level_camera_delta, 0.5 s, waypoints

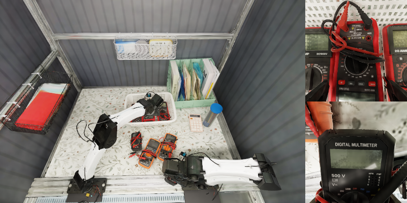R 102 820 148, -24 97 5, 88 24 -41, 66. L -27 796 554, -6 84 54, 100 3 6, 85. Camera 873, 0 78 63, 100 0 0

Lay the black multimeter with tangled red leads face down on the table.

R481452492489497546459 L485439476501504472501
